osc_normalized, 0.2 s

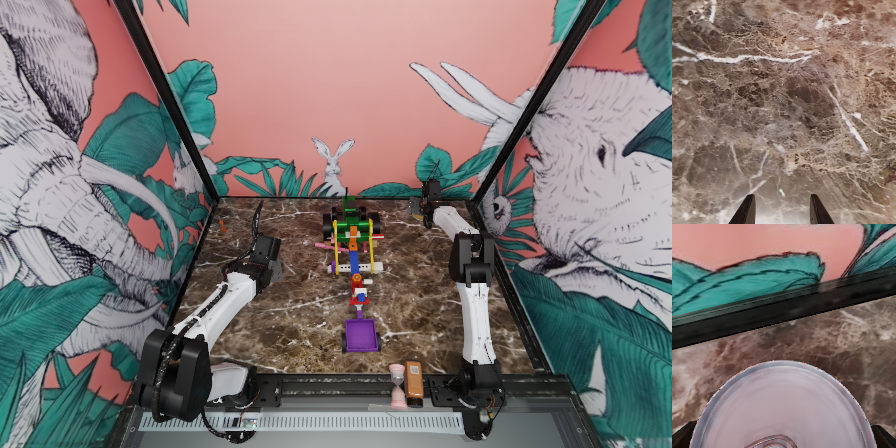R 659 -313 45, 68 -19 -70, -28 -96 -1, 90. L 316 283 113, 53 19 -82, 25 -97 -6, 29. Camera -118 71 880, 63 -2 -77, 0 -100 2

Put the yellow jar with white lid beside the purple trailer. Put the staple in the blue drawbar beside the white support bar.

[0.000, 0.000, 0.000, 0.000, 0.000, 0.000, -0.99, 0.128, 0.130, -0.003, 0.011, -0.018, 0.033, 0.35]
